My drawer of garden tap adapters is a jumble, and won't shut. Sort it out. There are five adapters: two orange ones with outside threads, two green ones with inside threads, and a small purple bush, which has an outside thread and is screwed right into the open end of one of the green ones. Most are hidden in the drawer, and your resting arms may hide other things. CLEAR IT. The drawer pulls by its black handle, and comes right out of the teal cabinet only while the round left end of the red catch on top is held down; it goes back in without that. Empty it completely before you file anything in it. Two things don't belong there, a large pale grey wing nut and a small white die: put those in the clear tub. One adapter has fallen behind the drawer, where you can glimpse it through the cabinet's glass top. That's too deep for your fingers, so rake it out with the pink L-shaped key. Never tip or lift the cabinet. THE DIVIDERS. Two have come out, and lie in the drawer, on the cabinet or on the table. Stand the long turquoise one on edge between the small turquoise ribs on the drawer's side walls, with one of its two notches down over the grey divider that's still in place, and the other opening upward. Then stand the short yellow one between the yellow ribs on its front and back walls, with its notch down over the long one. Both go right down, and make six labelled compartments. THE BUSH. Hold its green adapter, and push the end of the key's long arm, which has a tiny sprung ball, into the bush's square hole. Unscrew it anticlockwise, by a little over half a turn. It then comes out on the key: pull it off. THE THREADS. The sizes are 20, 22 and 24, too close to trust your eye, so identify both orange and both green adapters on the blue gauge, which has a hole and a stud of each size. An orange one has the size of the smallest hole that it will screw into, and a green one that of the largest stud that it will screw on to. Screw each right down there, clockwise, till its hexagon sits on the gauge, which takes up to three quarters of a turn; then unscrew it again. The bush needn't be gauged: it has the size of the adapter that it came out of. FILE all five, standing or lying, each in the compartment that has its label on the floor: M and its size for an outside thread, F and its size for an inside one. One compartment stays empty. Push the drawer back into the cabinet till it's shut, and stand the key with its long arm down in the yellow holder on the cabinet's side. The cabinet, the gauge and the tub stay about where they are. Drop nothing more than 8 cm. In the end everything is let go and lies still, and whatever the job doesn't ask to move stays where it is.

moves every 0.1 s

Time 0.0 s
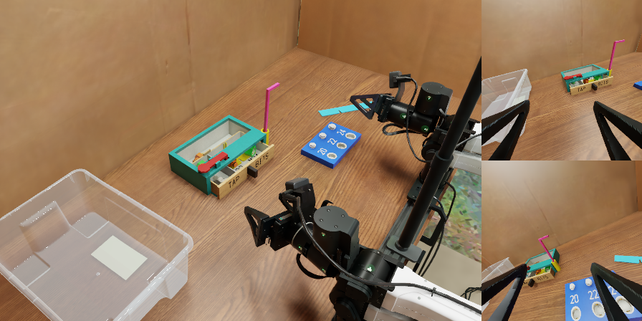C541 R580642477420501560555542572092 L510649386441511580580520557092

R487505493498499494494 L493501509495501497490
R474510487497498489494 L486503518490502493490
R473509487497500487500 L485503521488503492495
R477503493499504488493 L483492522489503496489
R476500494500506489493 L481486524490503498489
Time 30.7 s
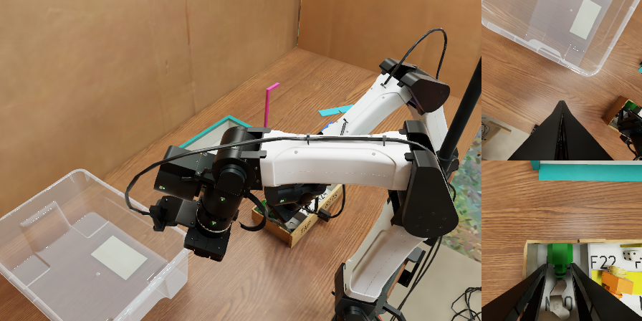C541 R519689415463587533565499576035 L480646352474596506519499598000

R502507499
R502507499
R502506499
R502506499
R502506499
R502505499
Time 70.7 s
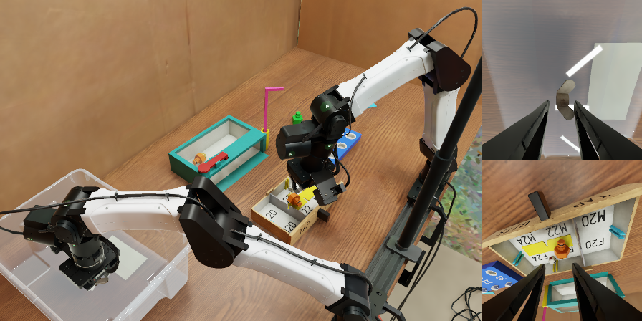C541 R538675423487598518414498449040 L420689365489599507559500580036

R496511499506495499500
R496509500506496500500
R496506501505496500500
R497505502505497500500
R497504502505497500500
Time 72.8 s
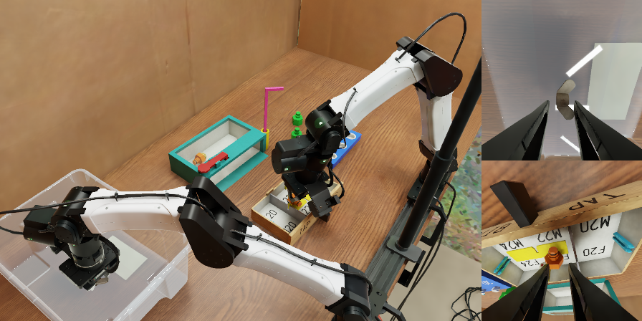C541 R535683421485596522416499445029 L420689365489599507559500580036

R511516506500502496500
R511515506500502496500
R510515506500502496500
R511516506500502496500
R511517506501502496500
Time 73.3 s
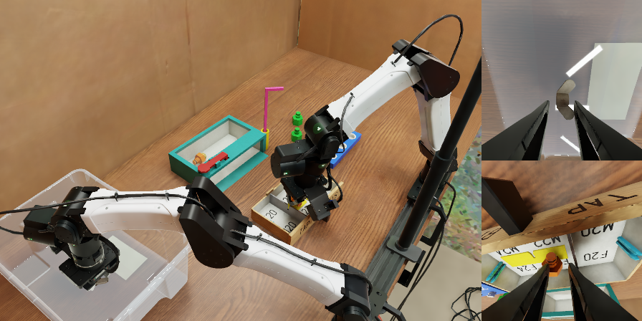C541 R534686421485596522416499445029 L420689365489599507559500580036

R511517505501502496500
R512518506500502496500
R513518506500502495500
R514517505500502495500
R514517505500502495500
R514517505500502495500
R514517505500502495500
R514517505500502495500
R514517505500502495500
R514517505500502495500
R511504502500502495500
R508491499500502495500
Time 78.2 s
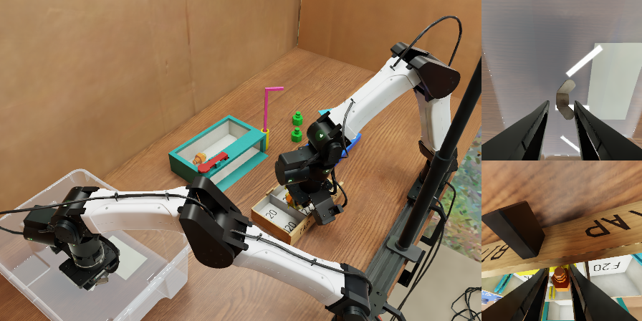C541 R538689421488597523415502447029 L420689365489599507559500580036

R495503503
R497501503
R498500502
hold
hold
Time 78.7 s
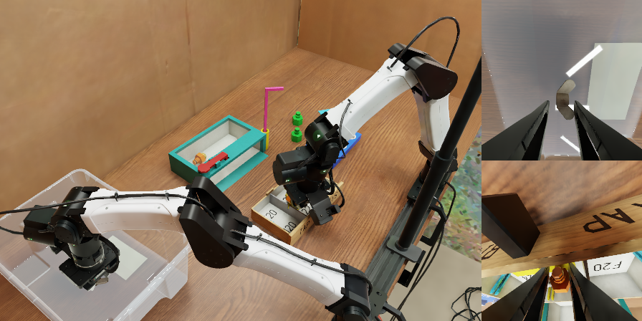C541 R537690422488597523415502448029 L420689365489599507559500580036

R500500500500500500472
R500500500500500500472
R500500501500500500487
R500500500500500500487
R500500500501500500487
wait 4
R498485499
R495471498
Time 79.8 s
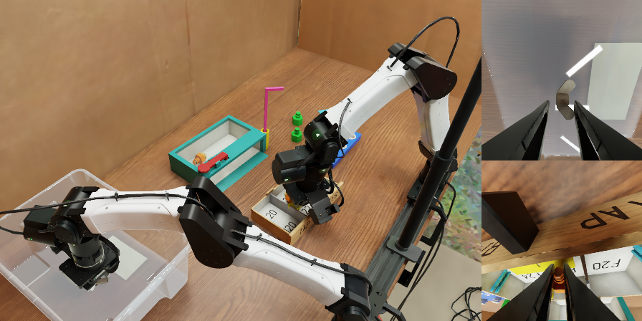C541 R537689422489597523415502448015 L420689365489599507559500580036

R492461497
R494456498498502504490
R499452500496503506490
R507458503491508511490
R510466506487512516490
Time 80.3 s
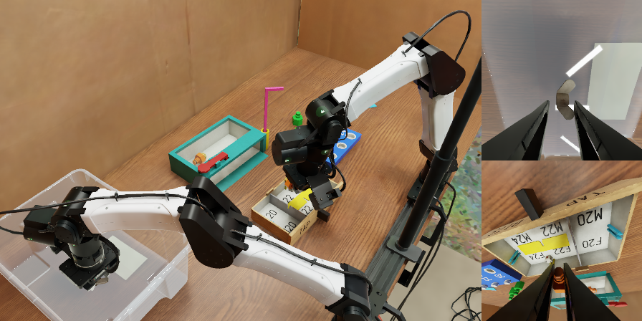C541 R536676422488597522413500450015 L420689365489599507559500580036

R516480508486514513490 L500485500501500502500
R519492507486512507490 L500470500501500504500
R517496504486511505490 L500456501502500506500
R515496502489508503490 L499452501502500507500
R515495501488508504490 L497442502502500510500
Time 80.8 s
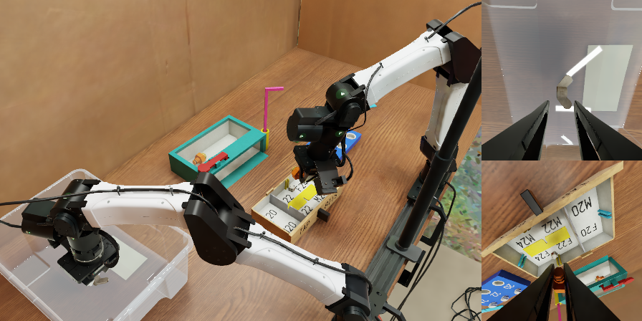C541 R539671425476596510408480466015 L420682365487599508559501580036

R514496502486508504490 L498440502502500511500
R517497504485509504490 L499438501503500511500
R515497502487507503490 L501448500502500509500
R516498501486506503490 L504450502502500508500
R516499501484507503490 L506450504503501508500
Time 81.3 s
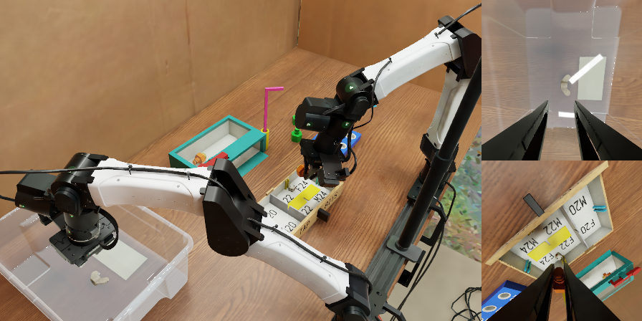C541 R543671428471596499406471479015 L420666365477597510559506580036

R518499502483508503490 L506447505503500509500
R518498501483508504490 L517452512502500504500
R518498500482508504490 L530463517501500498500
R518498500482508503490 L535471525501501495500
R514498497486505502490 L524476521
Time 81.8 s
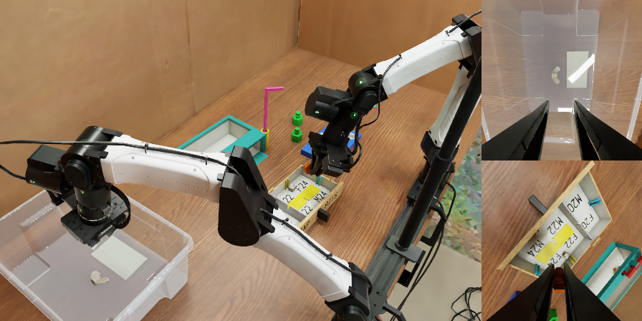C541 R547671431465593486407465496015 L429656369481598510560503580036

R514498497486505503490 L526481520501500499500
R515498498485506504490 L531485519501499498500
R517498500483507503490 L538487523501499497500
R514498497486505503490 L529487520
R513498496486505503490 L529488519
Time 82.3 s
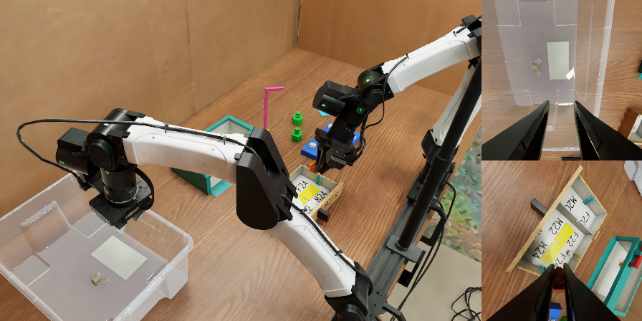C541 R550671434460589478408461509015 L440655376488599510562500579036

R515498497485506503490 L532490519502498503500
R516497499483507504490 L539490521502499503500
R514497497486505503490 L531489517502499503500
R514497495485504503490 L531489516502498503500
R514497496484505504490 L533493516502498504500
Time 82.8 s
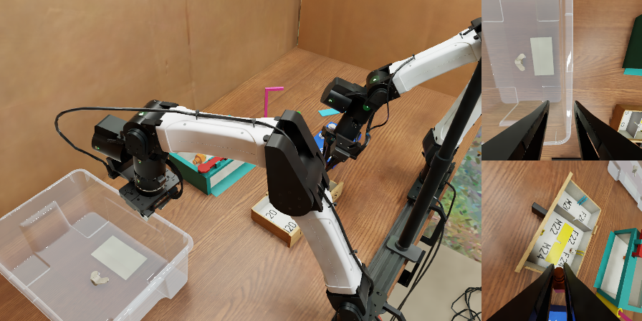C541 R553671436455584469411460523015 L452654384486598513562499578036

R516497498483507505490 L539495520501498503500
R513497495486504504490 L530493515501498503500
R513497495485504504490 L529493514501497504500
R513497496484505504490 L531495514501497504500
R516497497483506504490 L539495518501498504500
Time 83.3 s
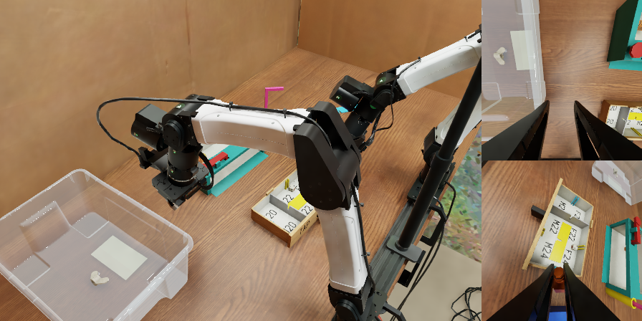C541 R557671439447576463416460537015 L465655391484598515563499578036

R513496494485504504490 L529494514501498504500
R512496494485504504490 L529495512501497503500
R513496496484505505490 L530497513500497504500
R515496497483506505490 L537498517500497504500
R512496494485504504490 L527496512501497504500
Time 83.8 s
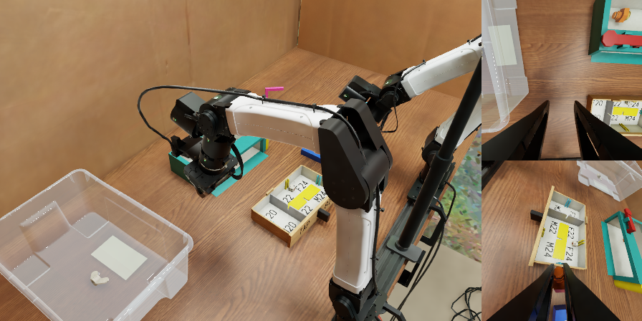C541 R560671441440567457423464553015 L481655401483597517565498576036

R511495494485503505490 L526496510501496504500
R512496495484504505490 L529497512501496504500
R514497496482505505490 L536498517501497504500
R512497493485503505490 L527497512501497504500
R512496493485503505490 L525497510501496504500
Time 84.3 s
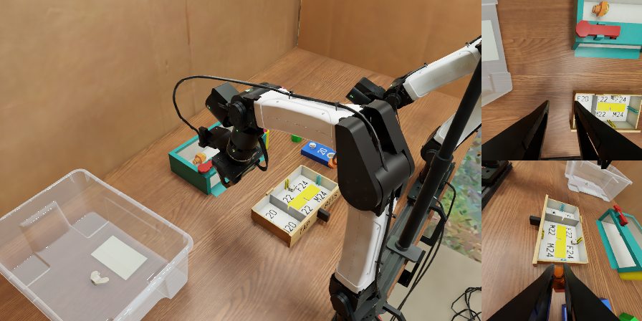C541 R563671444433558453429470564015 L494655408481596519566498575036

R512497494484504505490 L528498511501496505500
R513498496482505505490 L535498516502496505500
R511498494484503504490 L525497511502496504500
R511499493483502504490 L523497510502495504500
R511500494483502504490 L526498511501495505500
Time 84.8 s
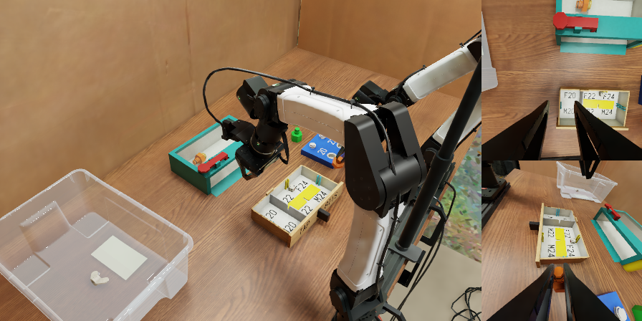C541 R566671446428548450436479573015 L506655415479596520566499575036

R513501495481503505490 L534499515502497505500
R511499493485502505490 L524498510502496505500
R509501492485500506490 L522498509502495505500
R509504492484500506490 L525499512502495505500
R509507494483500506490 L532500517502496505500
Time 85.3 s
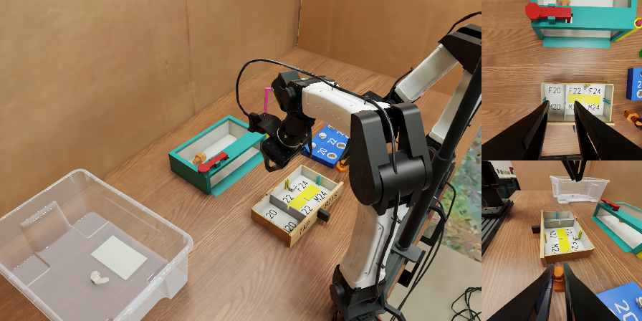C541 R569675447425538446440495580014 L520656422477595522567499574036

R507501494488500507490 L522501512502496505500
R504503495493499508490 L518509512502495505500
R502508496495499508490 L519516514502495505500
R501514496495500506490 L526525515500496505500
R501508497497500506490 L518523507498496504500
